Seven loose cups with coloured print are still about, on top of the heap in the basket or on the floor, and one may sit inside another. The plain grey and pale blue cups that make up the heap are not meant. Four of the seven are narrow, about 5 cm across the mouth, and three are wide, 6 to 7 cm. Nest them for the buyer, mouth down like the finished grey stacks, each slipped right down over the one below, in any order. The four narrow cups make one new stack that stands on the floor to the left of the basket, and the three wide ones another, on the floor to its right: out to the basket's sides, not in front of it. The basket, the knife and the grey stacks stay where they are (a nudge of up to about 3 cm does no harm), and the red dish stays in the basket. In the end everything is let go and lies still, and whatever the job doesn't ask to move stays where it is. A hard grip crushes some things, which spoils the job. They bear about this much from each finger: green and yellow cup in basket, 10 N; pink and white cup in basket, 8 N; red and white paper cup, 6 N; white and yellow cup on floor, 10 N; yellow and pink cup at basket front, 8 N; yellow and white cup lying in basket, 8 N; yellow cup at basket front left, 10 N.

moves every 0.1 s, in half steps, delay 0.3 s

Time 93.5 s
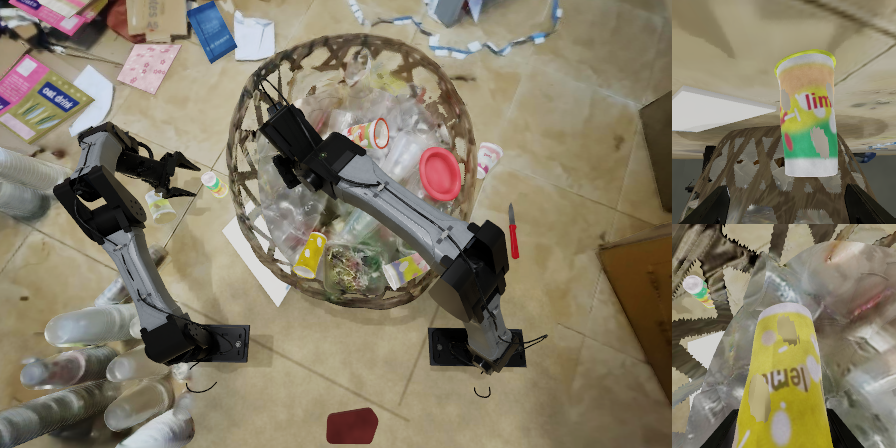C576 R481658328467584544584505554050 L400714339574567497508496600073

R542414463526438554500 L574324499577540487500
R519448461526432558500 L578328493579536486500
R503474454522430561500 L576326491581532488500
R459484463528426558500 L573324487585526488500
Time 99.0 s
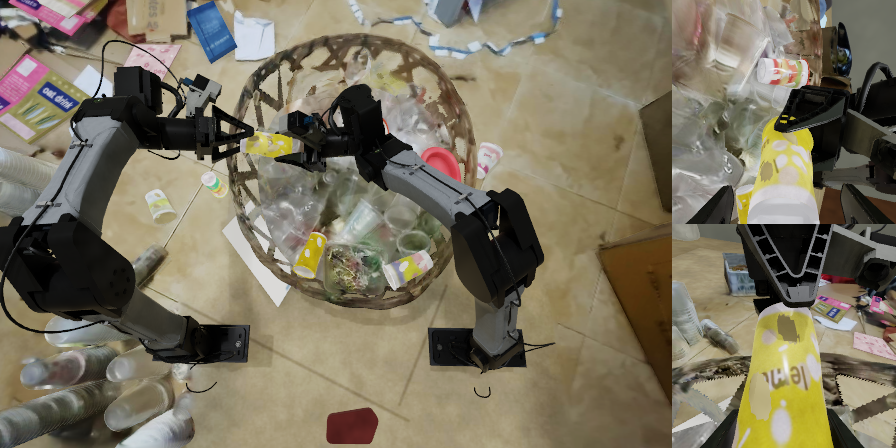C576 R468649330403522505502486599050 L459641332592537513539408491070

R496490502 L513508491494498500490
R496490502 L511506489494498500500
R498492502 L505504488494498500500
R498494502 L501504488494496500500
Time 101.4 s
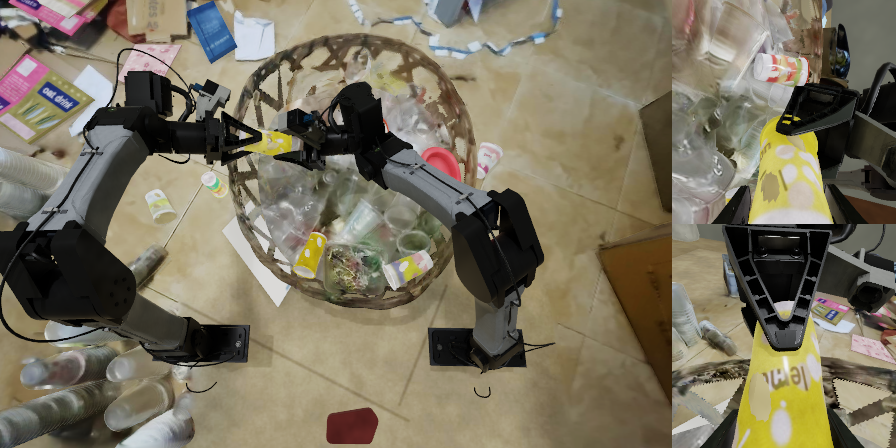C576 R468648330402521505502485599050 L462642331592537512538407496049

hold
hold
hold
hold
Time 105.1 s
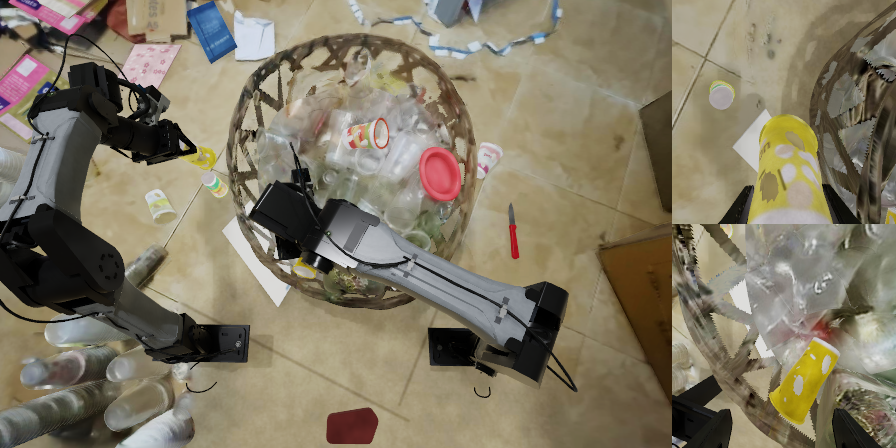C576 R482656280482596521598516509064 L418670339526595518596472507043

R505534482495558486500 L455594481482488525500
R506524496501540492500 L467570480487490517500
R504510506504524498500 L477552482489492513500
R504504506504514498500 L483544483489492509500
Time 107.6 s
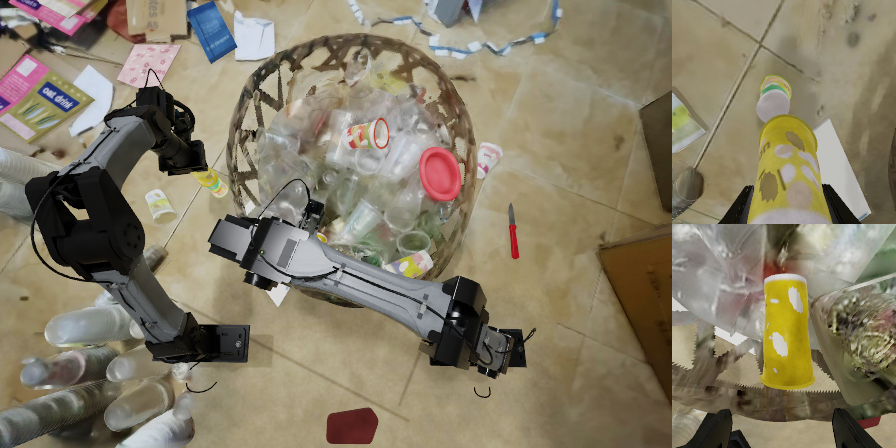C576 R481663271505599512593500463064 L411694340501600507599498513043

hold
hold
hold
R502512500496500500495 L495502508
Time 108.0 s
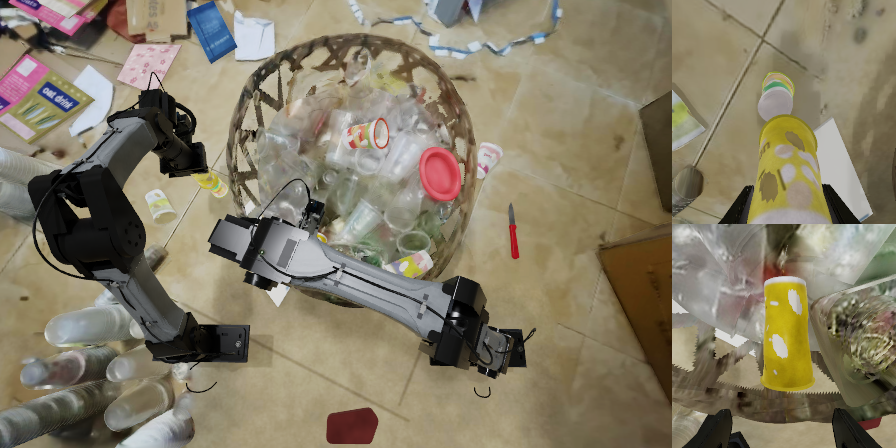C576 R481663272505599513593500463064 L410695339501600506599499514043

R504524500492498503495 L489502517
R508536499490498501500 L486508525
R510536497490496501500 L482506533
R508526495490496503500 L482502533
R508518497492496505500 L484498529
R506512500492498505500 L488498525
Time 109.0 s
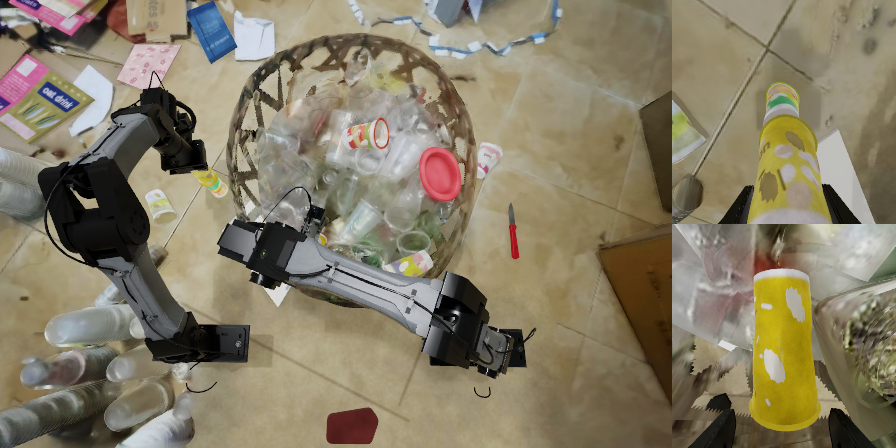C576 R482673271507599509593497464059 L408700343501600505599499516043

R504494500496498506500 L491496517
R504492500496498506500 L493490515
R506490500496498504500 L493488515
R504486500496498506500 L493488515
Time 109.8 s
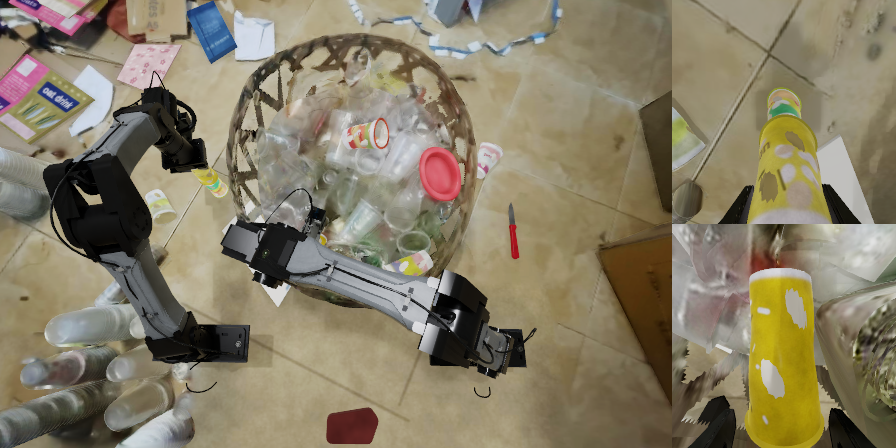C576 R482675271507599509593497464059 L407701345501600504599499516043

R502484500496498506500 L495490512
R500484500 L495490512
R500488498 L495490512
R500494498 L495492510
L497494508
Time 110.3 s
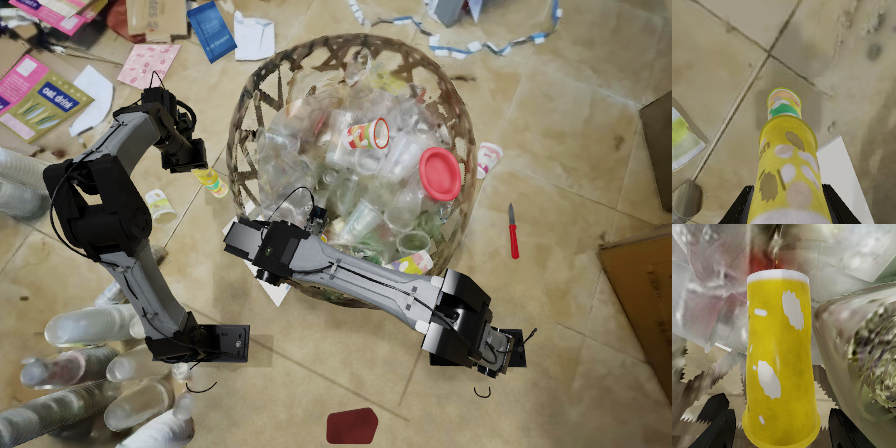C576 R483674271505600507594498465059 L407701345501600505599499516043

L496494506
L496496506
R500496500 L498496504
L498496504
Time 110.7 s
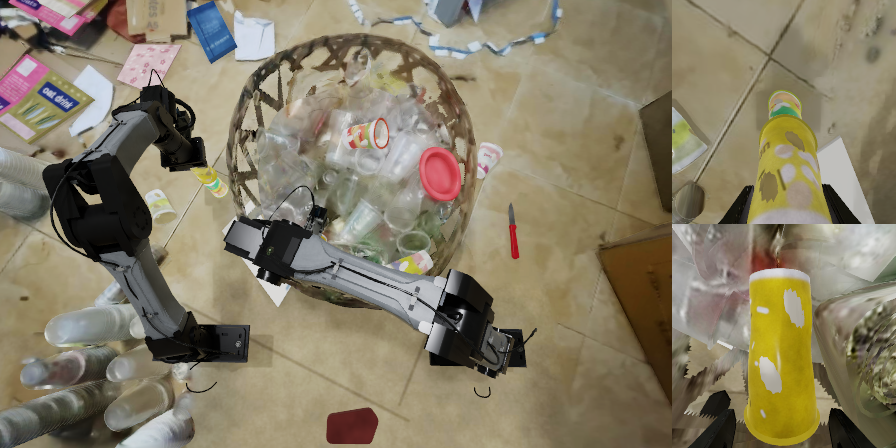C576 R483674271505600507594498465059 L407701346500600505599499516043

L498496504
L498496504
L498496504
L498496504
L498496504
L500496504
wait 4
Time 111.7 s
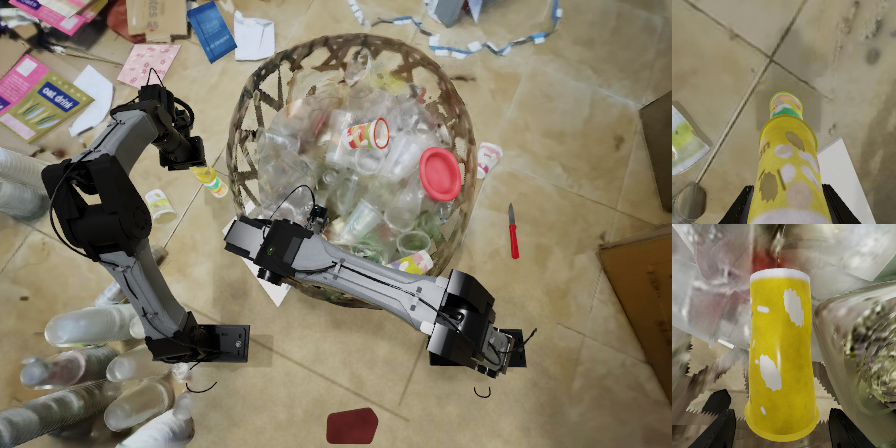C576 R483674271504600507594499465059 L406700346500600506599499515043

L502506498498500500500
L502512496
L502514496496500498500
L502516494
L502518494496500498500
L502514494
L502516494496500500500
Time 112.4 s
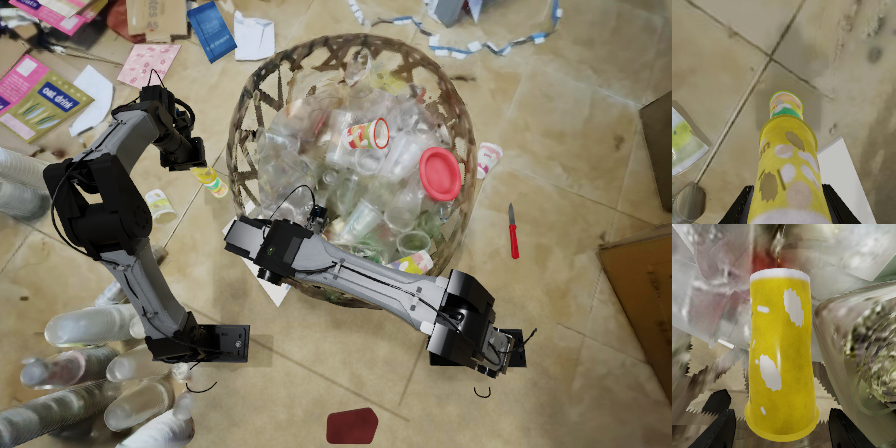C576 R483674271504600507594499465059 L406702346501600504599499515043

L502518494496500500500
L502518494
L504518494496500498500
L504518494496500498500
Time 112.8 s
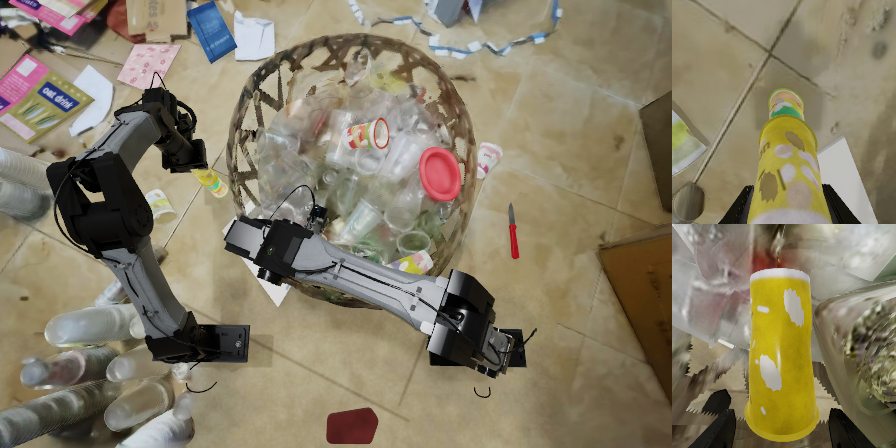C576 R483674271504600507594499465059 L407704345501600502599499515043

L504518494
L502516494496500498500
L502516494
L502516494496500500500
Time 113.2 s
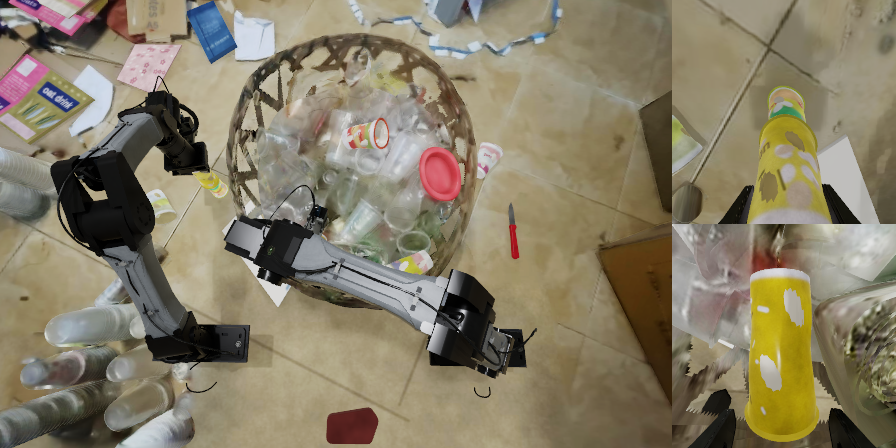C576 R483674271504600507594499465059 L407707344501600499599499515043

L502518494
L502520496
L502516498
L502518498
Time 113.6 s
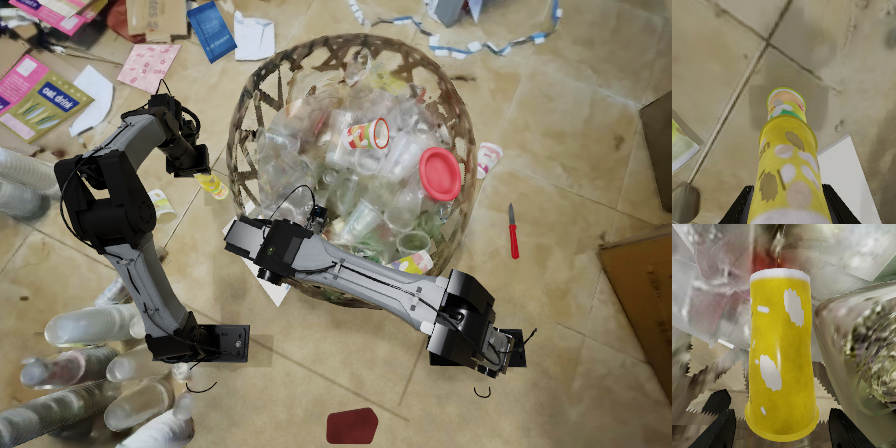C576 R483674271504600507594499465059 L407709343502600498599499515043

L502520496
L502520494
L503524492500500500500
L503526490
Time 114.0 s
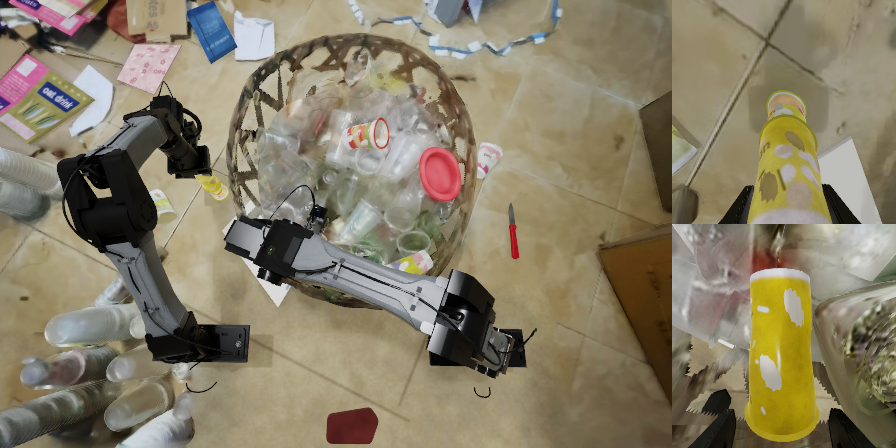C576 R483674271504600507594499465059 L407710344501600498599499515043

L505526484
L505530480496500498500
L505532482498500498500
L505528480
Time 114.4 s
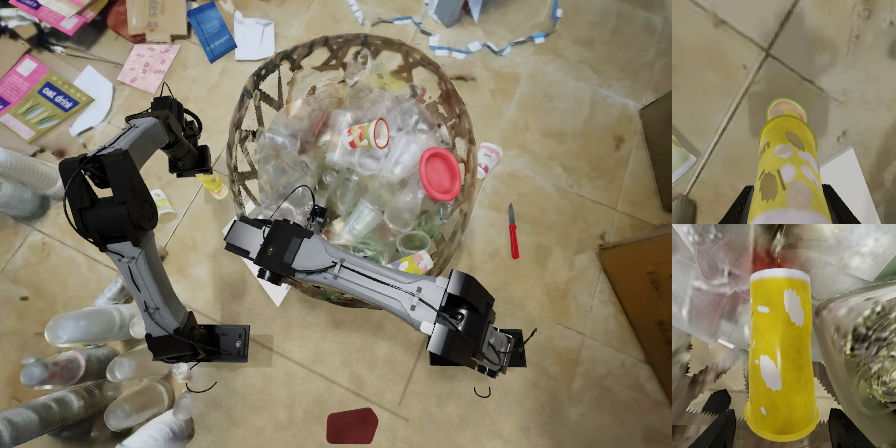C576 R483674271504600507594499465059 L407712345501600501599499515043

L505530480
L503530482498500500500
L503528482
L504530478
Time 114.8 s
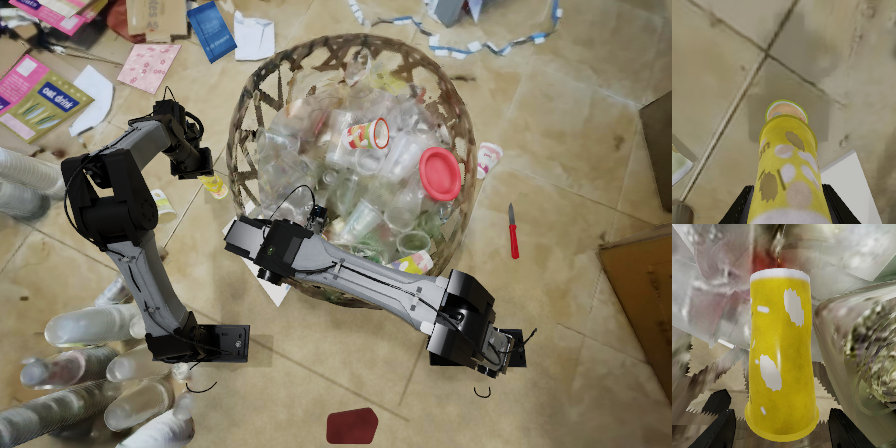C576 R483674271504600507594499465059 L407714345501600502599499515043

L505530480
L505528480
L505530480
L505530482
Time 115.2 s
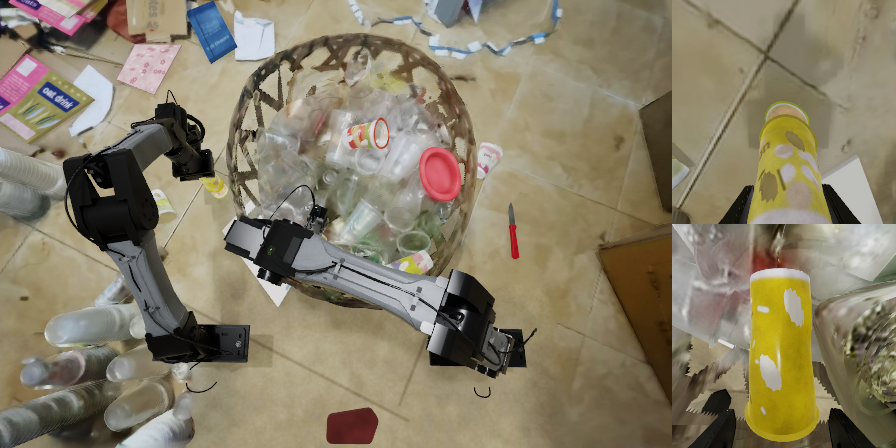C576 R483674271504600507594499465059 L407716345501600503599499515043

L505528482
L505530480
L504536478
L504538476494500498500
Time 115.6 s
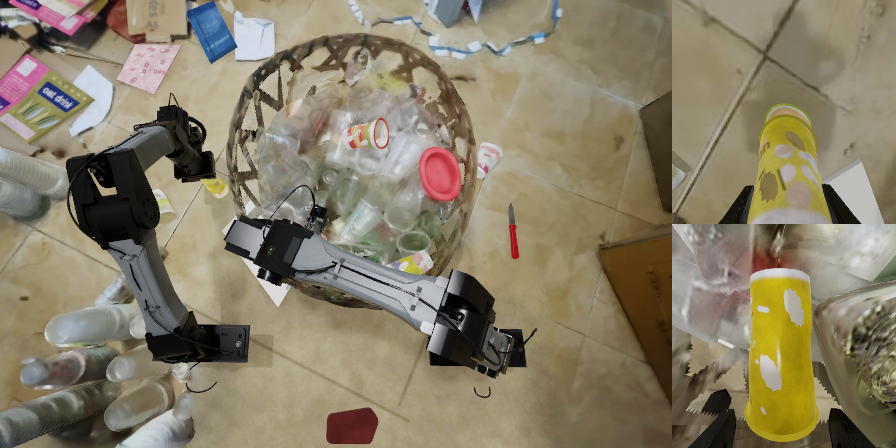C576 R483674271504600507594499465059 L407718345501600504599499515043

L500500500500500500500
L500500500
hold
hold
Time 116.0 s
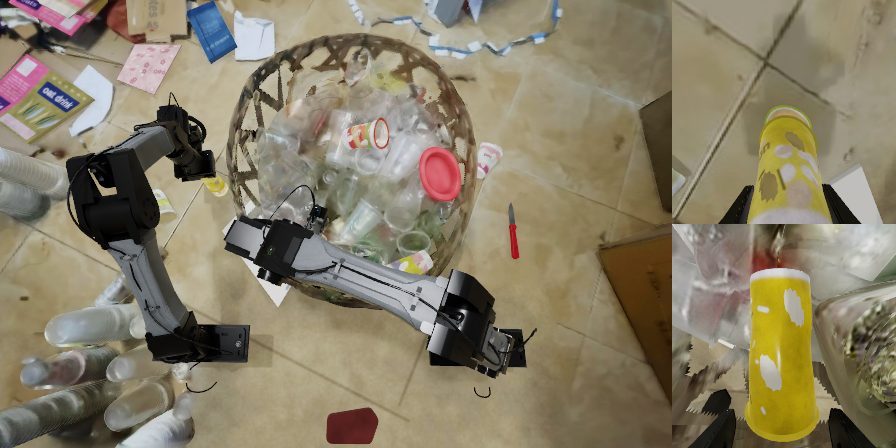C576 R483674271504600507594499465059 L406718346500600505599499515043

hold
hold
R500506500
R498512502
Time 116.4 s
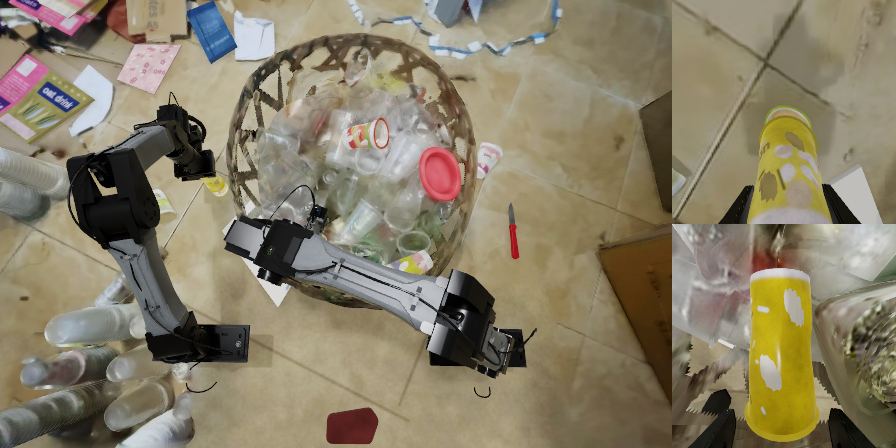C576 R483674271504600507594499465059 L406718346500600505599499515043

R498516502
R498518502
R500520502
R502522500
R502526500
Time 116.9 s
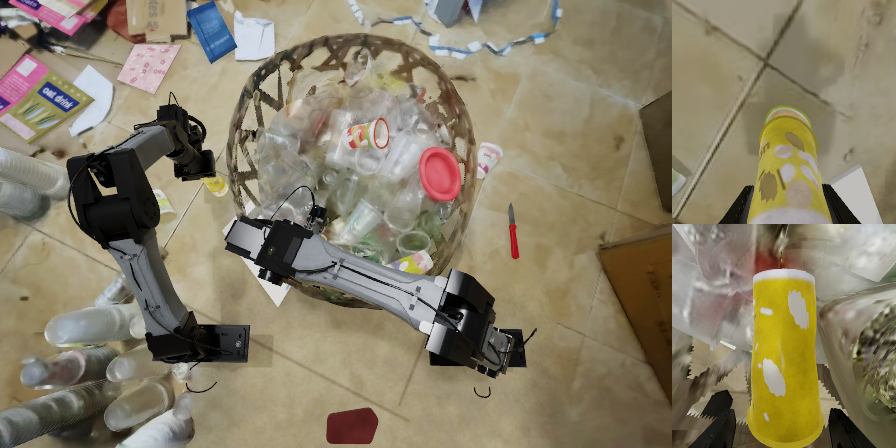C576 R482675272503600507594500465059 L406718346500600505599499515043

R502526500
R502526500
R504528502
R506524500
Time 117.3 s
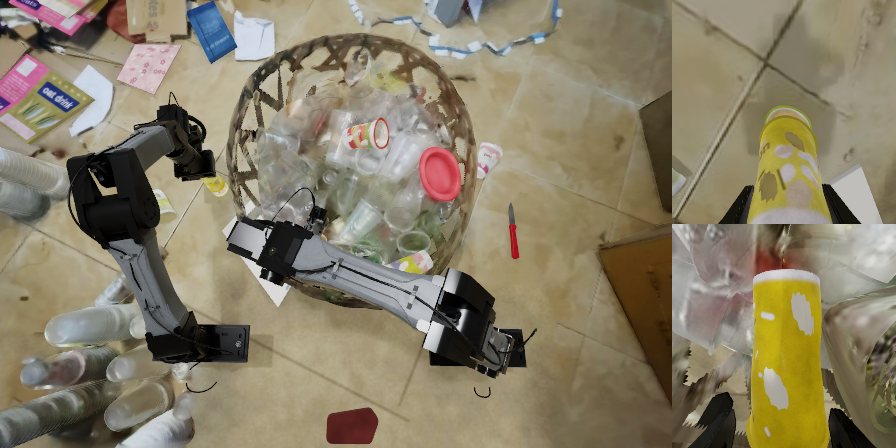C576 R482677272502600508594500465059 L406718346500600505599499515043

R508520499498500494500
R508516499498500494500
R506516500498500494500
R506516500500500494500
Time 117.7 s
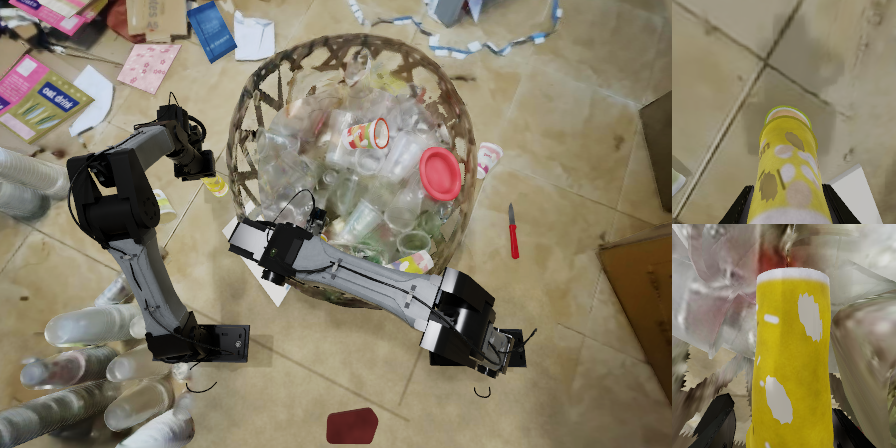C576 R481679272502600508594501465059 L406718346501600505599499515043

R506516500500500494500
R506516500500500494500
R506516500500500494500
R506516500500500494500
R506514500500500494500
R506514500500500494500
R506514500
R506514502
R506514500
R506514500
R506514500
R506514500
R506514502
R506514502
R504514502
R504512502
R504512502
R504512502
R504512502
R504512502
R504512504500500496495
R502512506500500496495
R500510506
R499508508
R499508510
R501510510
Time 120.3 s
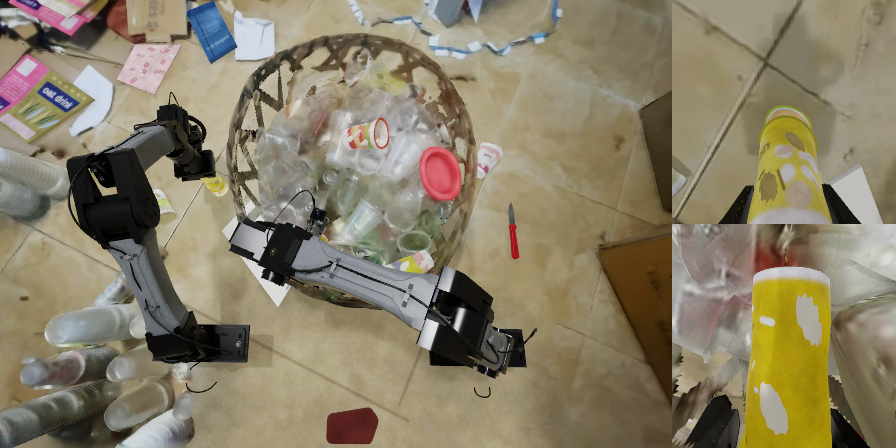C576 R482680272503600507594500465054 L406718346501600505599499515043

R501510508
R503510508
R503508508
R503508508
R503508508
R503508508
R503508508
R503508508
R500504506
R500502504
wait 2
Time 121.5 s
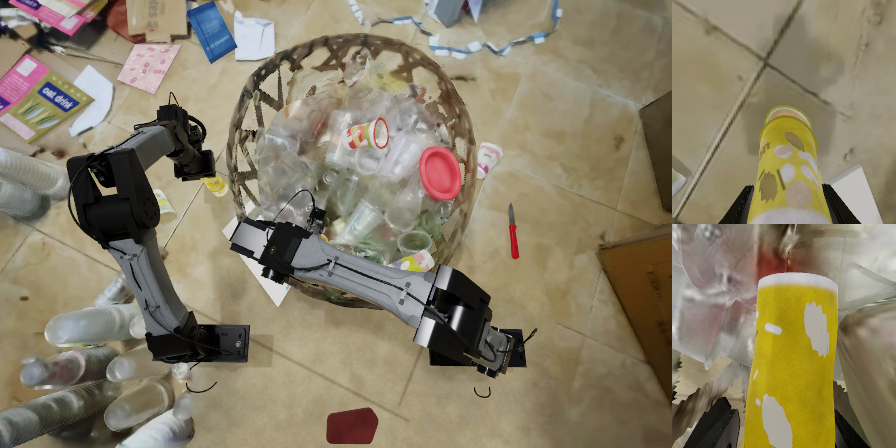C576 R481681272503600507594500465054 L406718346501600505599499515043

R500500502500500498495 L500500500502500500534
R500500502500500500495 L500500500502500500534
R498496502 L500498500502500500516
R498496502 L500496500
R498496502 L500496500
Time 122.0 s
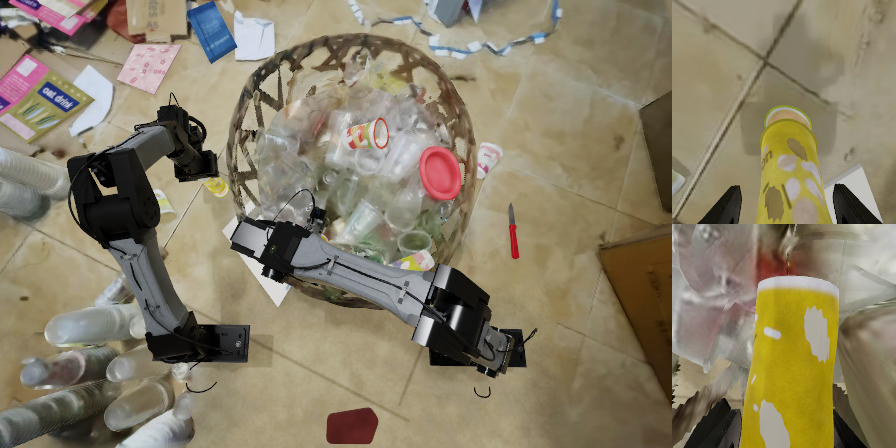C576 R482682273503600507594499465051 L406719346501600504599499515076

R498496502 L500496498
R498496502 L500494498
R498496502 L500494502
R498496502 L500492504
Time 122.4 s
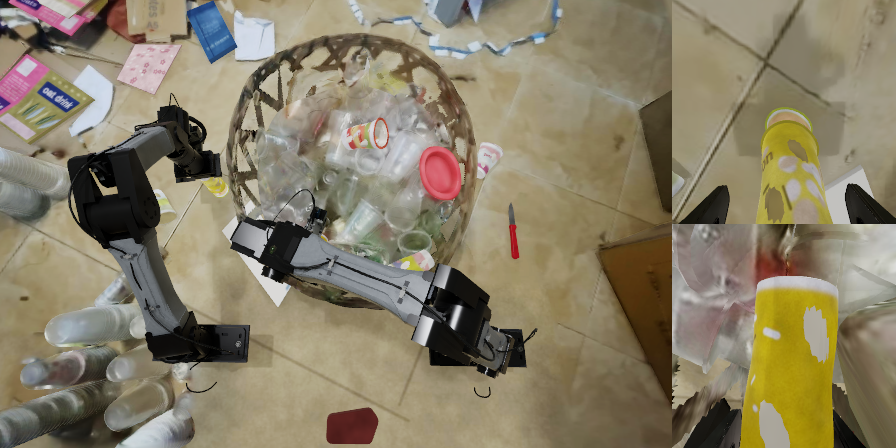C576 R482682273503600507594499465051 L406719346501600504599499515076

R498496502 L500490504
R498496502 L500490504
R498496502 L500490504
R498496502 L500492504
R498496502 L500490504
R498496502 L500490504
R498496502 L500490504
R498498500 L500490506
R498498502 L500490506
L500490506
L500490506
L500490506
L500490506
L498490506
L500492504
L500492504
L500492504
L500490504
L500492504
L500492504
L500492504
L500492504
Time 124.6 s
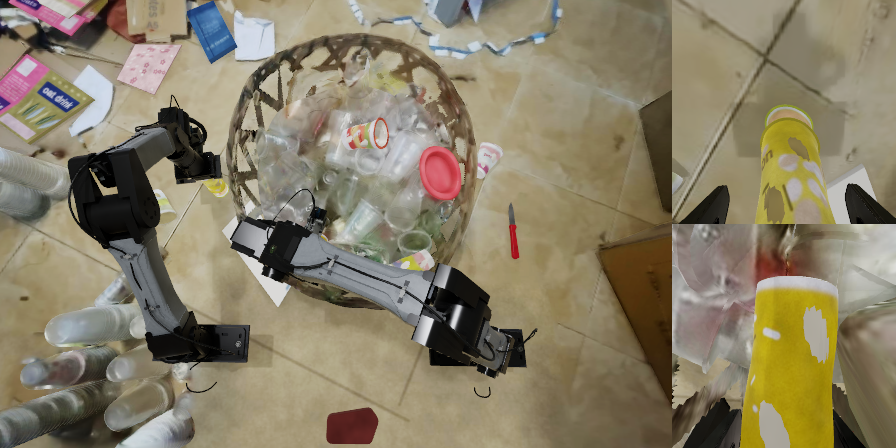C576 R482682273503600507594499465051 L406720345501600504599499515076

R498492500 L500486504
R498486500 L500480504
R496468500 L500458502
R494454498 L500436500
R490428495 L500410502
R485410491 L498398504
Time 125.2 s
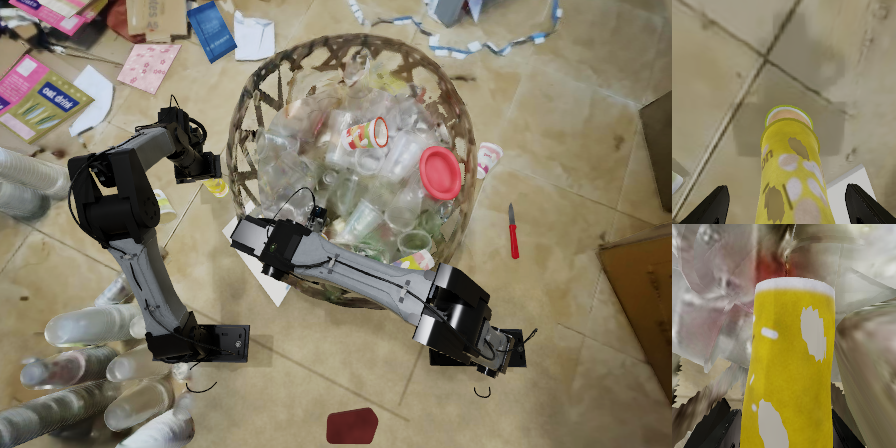C576 R482680273504600507594498465051 L406719345501600504599499515076

R481424491 L499418510506500502500
R481452491 L497440518508500501500
R489480487 L497462516506500502500
R491490485 L499472512
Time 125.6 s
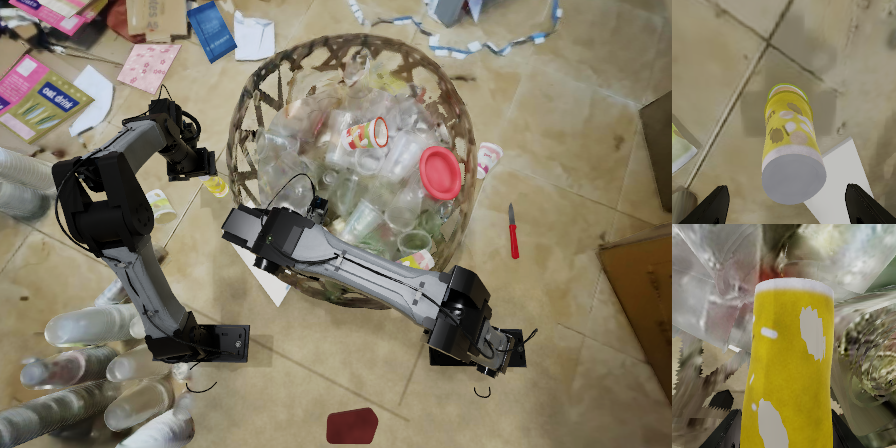C576 R482664275503600508593501464051 L407705343501600503599499515076

R489490485 L499472514
R489490485 L497468516506500502500
R489496485 L497468518506500502500
R489496485 L497470518508500501500
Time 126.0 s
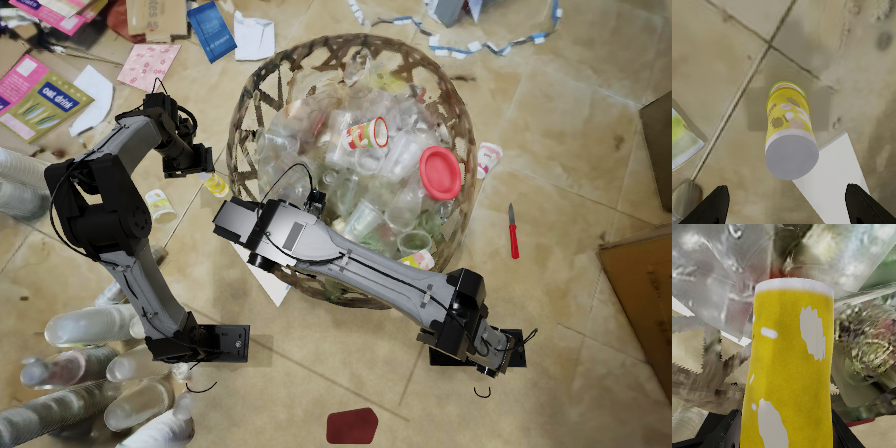C576 R482661275503600508593500464051 L407704343501600502599499515076

R491494485 L497474518508500501500
R491494485 L497476516506500502500
R491500485 L499478514506500502500
R491504485 L499480514506500502500
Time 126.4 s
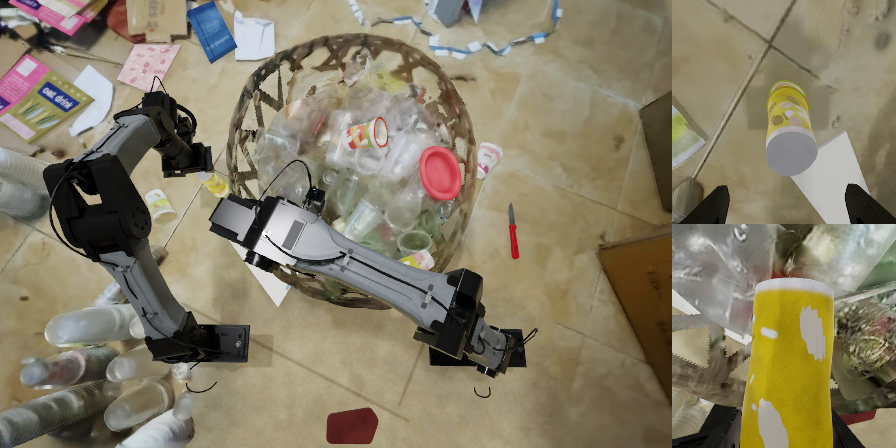C576 R482658275503600508593500464051 L407703343501600502599499515076

R491508485 L497480514506500502500
R491506485 L499480514
R491508483 L499480514
R493506482 L499480514
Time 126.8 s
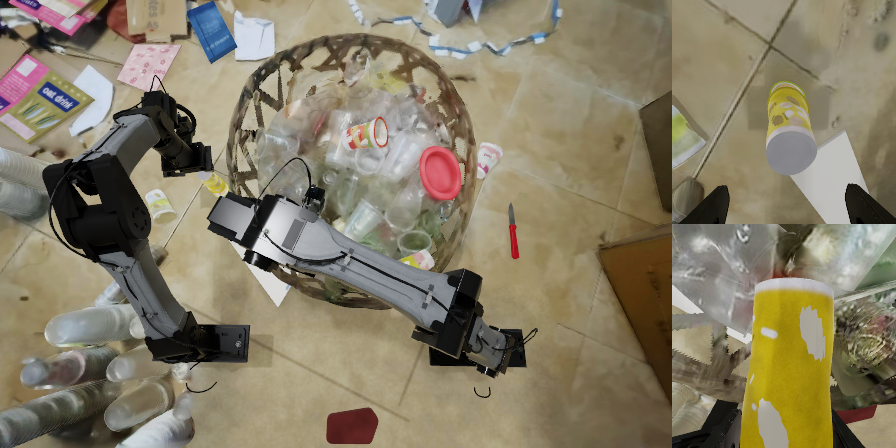C576 R481657275502600509593501464051 L407703343501600502599499515076

R493506484 L499480514
R493506484 L499480514
R493506482 L499480514
R493506482 L499486512
R493506482 L498492506
R493506484
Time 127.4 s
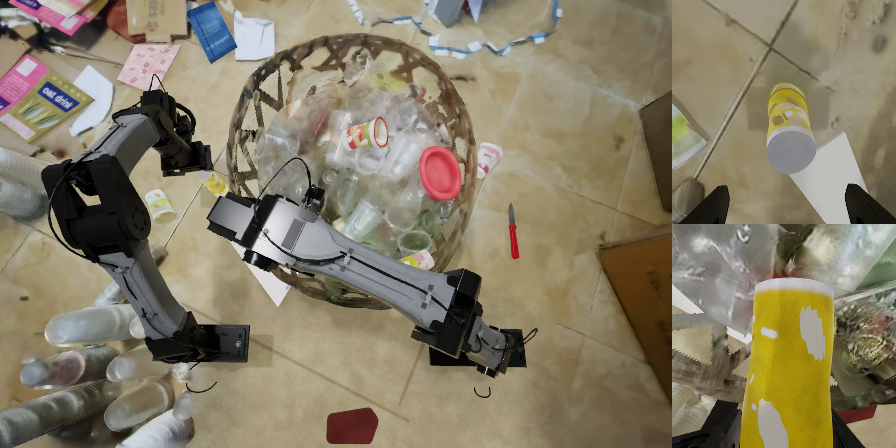C576 R481657275503600508593501464051 L407701344501600504599499515076

R493506482
R493506482
R493506482
R493506482
R493506482
R495506488
R495506488
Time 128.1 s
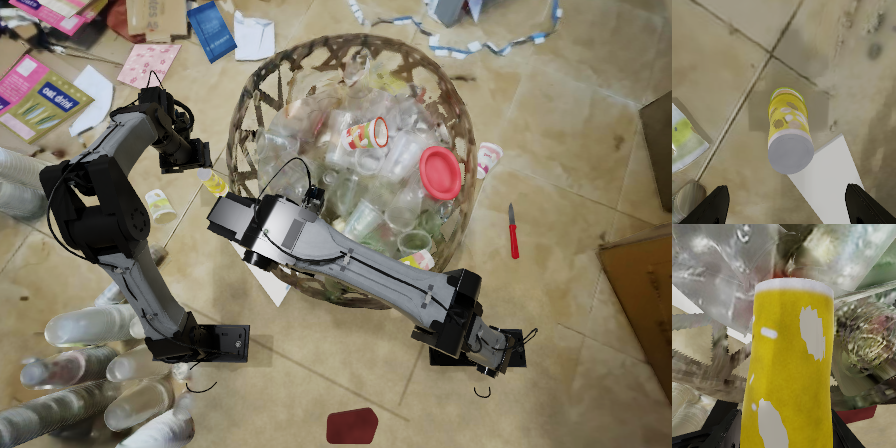C576 R481657275503600508593501464051 L406700345500600505599499515076

R493504490
R495504490
R493502490
R493502490
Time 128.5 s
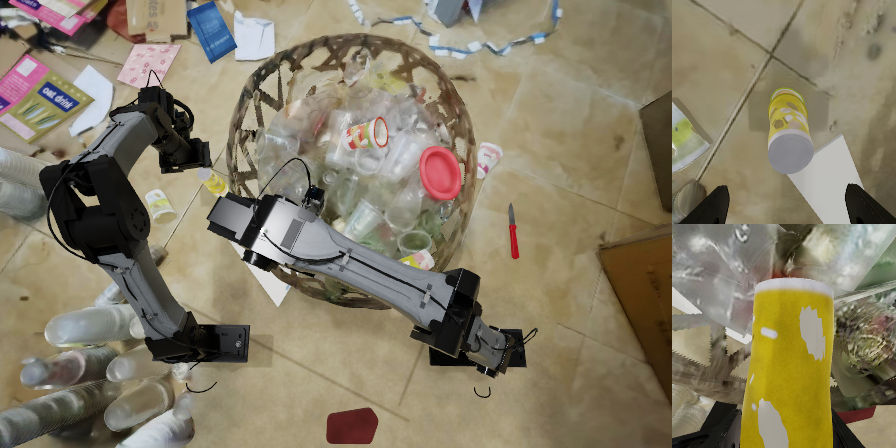C576 R481658275503600508593500464051 L406700345500600505599499515076

R493502490
R493500490
R495494492496498506500 L504488496500502500500
R496490494493494513500 L510476493500504500500
R503470510494482526500 L519440483500510498495
R512448521495468540500 L526408476502516496495
R528418556513454545500 L540376469507526487495
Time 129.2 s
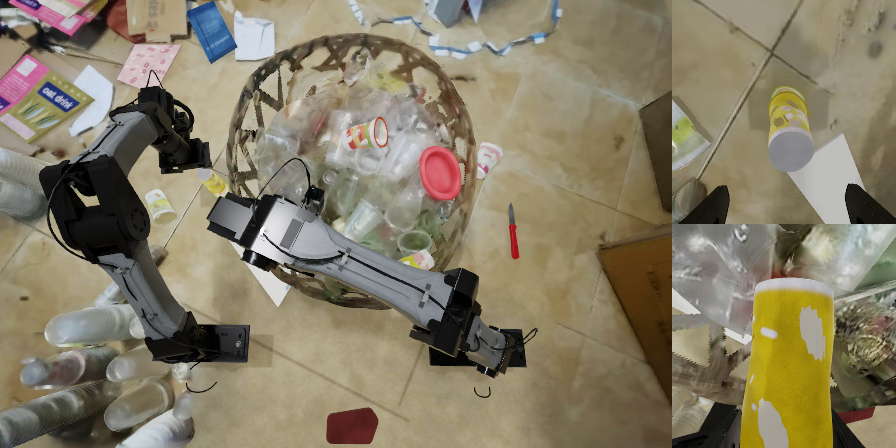C576 R481658275503600508594500465051 L406699344500600504599499515076

R533404578531442546500 L548360469513532481500
R526414582537432544500 L556354466518536471500
R519430577535424538500 L564356465521538462500
R509444568531420538500 L570360465525540458500
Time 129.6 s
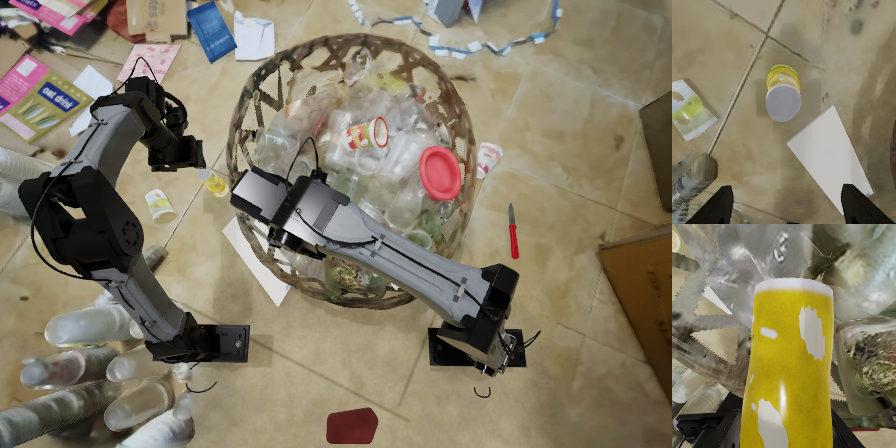C576 R482651286478597514595524480051 L410681337503600503600497506070

R498448558529416544500 L576362465529542456500
R491448545530416552500 L580364466533542456500
R489448537532418558500 L586364468535540457500
R488464527536424560500 L596366473537540461500
